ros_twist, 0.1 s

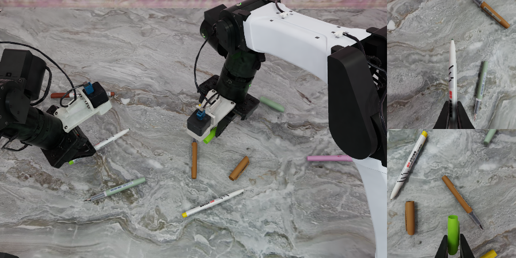R 315 -31 67, -26 26 -93, 59 81 6, 13. L 262 209 75, 19 -44 -88, -79 -60 13, 9. Camera -111 0 724, 54 2 -84, 2 -100 -1

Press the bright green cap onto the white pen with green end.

right_twist: {linear: {x: 0.009, y: 0.097, z: -0.054}, angular: {x: 0.31, y: -0.22, z: -0.08}}
right_gripper: {position: 0.000}
left_twist: {linear: {x: -0.068, y: -0.075, z: -0.027}, angular: {x: -0.40, y: 0.42, z: 0.31}}
left_gripper: {position: 0.000}
